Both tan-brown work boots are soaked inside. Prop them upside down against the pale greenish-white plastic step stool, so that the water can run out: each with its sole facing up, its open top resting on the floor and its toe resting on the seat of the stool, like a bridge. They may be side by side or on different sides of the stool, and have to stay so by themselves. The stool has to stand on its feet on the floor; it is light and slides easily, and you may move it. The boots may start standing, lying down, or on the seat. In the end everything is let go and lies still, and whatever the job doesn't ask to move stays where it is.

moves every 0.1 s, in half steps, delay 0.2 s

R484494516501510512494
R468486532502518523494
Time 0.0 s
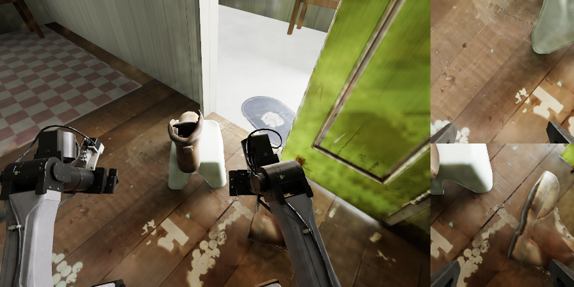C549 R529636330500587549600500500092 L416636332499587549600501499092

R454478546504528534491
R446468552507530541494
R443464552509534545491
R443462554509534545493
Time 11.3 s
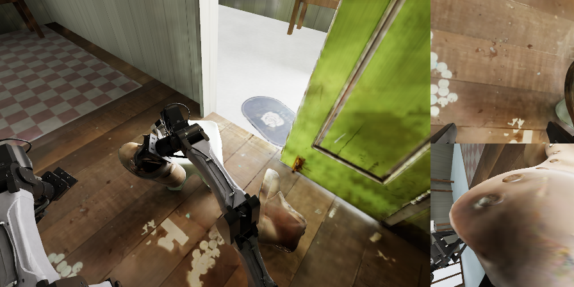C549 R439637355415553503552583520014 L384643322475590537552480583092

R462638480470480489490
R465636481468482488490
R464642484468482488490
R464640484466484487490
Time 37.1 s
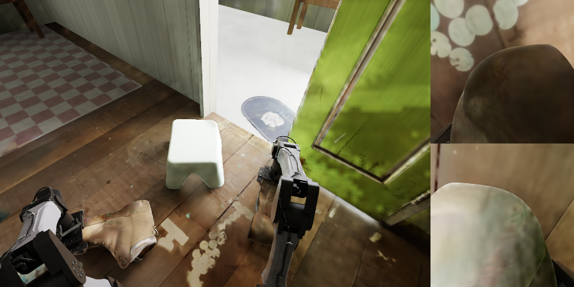C549 R566701363502600500593498463091 L382697308492600498454498589092

R495488503506500501500
R497488502
R497488502
R497488502
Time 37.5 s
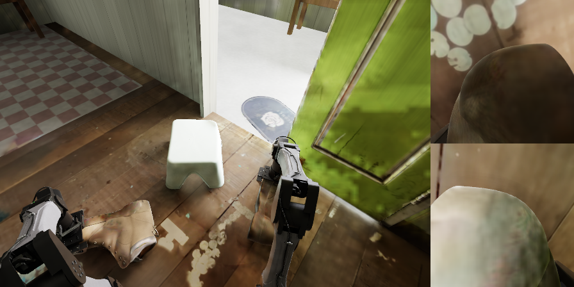C549 R565701364501600501593499463091 L381697308492600498454498589092

R497488502
R498490504
R498494501
hold
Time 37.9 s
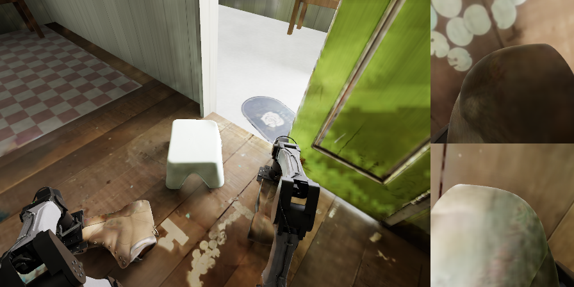C549 R565700364501600502593500463091 L381697308492600498454498589092

hold
hold
R500500500500500500460 L500500500500500500460
R500500500500500500460 L500500500500500500460
R500500500500500500460 L498500501500500500460
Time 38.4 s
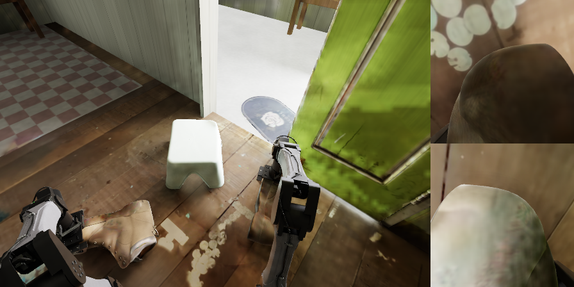C549 R565699364501600503593500463086 L382697308492600498454498589086

R500500500500500500460 L500500503500500500460
R500500500500500500460 L500500503500500500460
L510492518512510499490
L520484532522522500490
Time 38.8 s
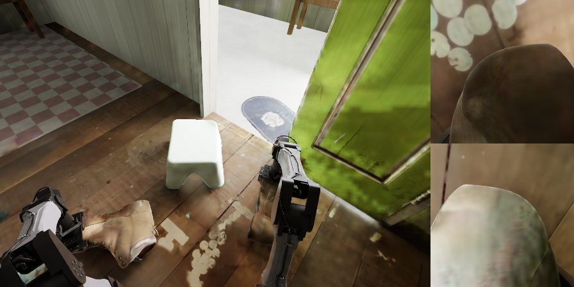C549 R565699364501600503593500463081 L382697308492600498454498589081

L529476545533532502490
L537466560542540500490
L540454572547544501490
L539448580553544502490
L541444584556544503490
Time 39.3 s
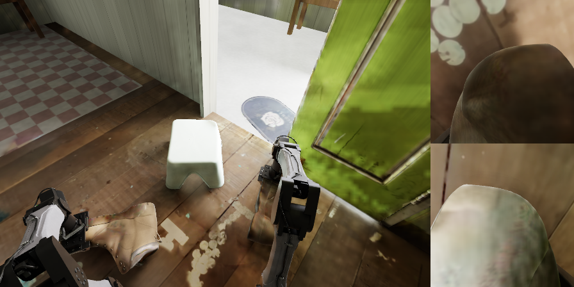C549 R565699364501600503593500463081 L386697310494600506465492593081

L544440584557542502490
L548436583559542498490
L552432581561542497490
L556428580563544495490
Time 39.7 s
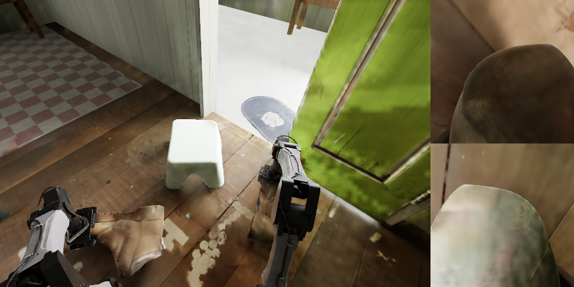C549 R565699364501600503593500463081 L392694316497597523484477596081

L563424580563544495490
L570416583564544494490
L575412584566544490490
L581406585565544489490
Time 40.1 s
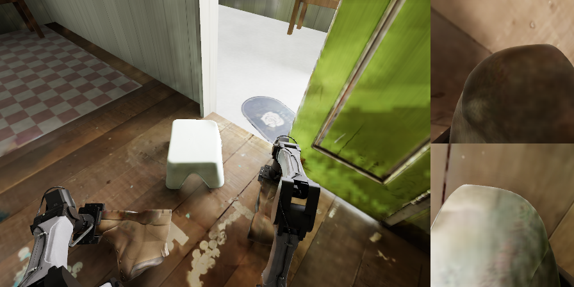C549 R565699364501600503593500463081 L399690321505592539501461592081

L587402586566544486490
L569410574557536487490
L572408572556534486490
L577404573556534486490
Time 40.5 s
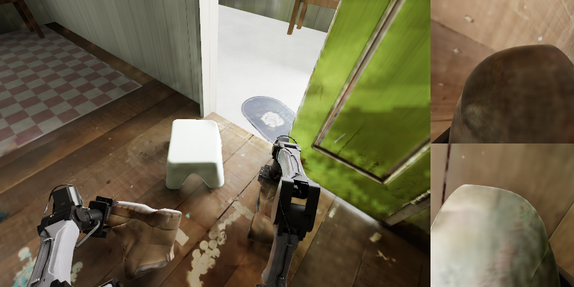C549 R565699364501600503593500463081 L410685328517584551515446583081

L575406570551532486490
L582400569553534485490
L584398568553534482490
L581396568552532481490
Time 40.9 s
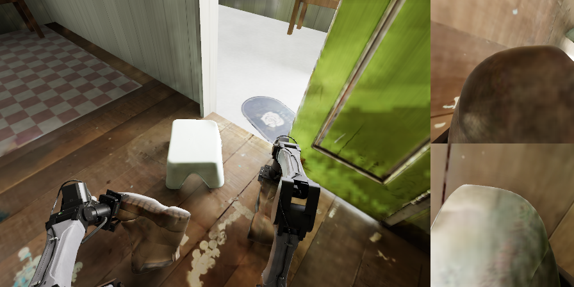C549 R565699364501600503593500463081 L418682333527578556525438574081

L588394568551534479490
L591392568550534477490
L593392567547534477490
L595390570548536474490
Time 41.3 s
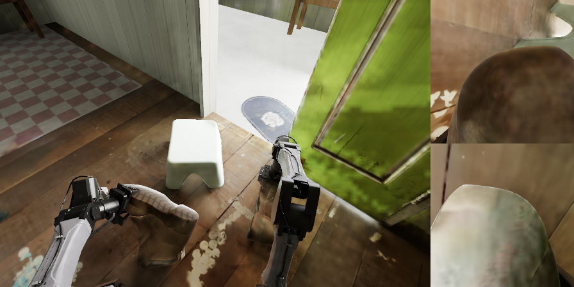C549 R565699364501600503593500463081 L428678338537571559533430563081

L598384571547536472490
L576384564544528476490
L575376562546528475490
L582372565548530474490
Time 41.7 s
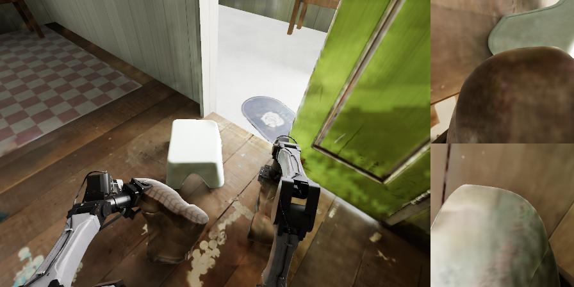C549 R565699364501600503593500463081 L440677342549566557539425554081

L573376559543526475490
L584372558545530474490
L563378549541522474490
L577374554544528472490
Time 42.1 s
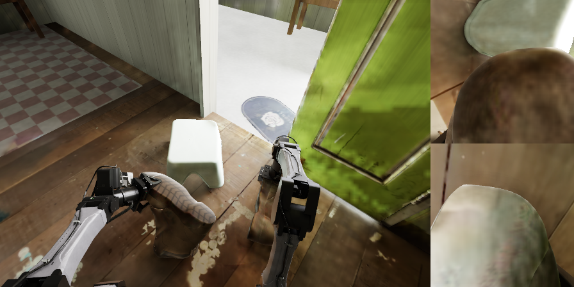C549 R565699364501600503593500463081 L447674346556562555542421546081

L564378546541522474490
L581374551544528472490
L569376542542524473490
L585370548543530470490
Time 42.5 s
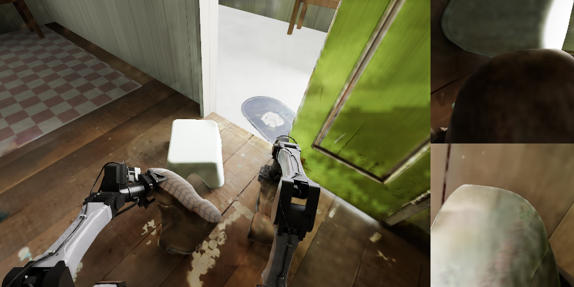C549 R565699364501600503593500463081 L453673349560559554543419540081

L569372542541526471490
L556372539538522471490
L568368538540526470490
L561372535538524471490
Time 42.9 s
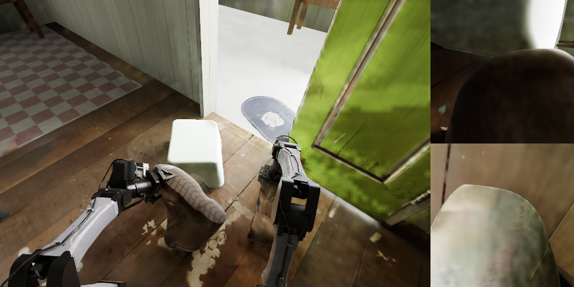C549 R565699364501600503593500463081 L459672352565556551545417533081

L586370543542532469490
L573372535540526470490
L589368540542532469490
L572368533540526470490
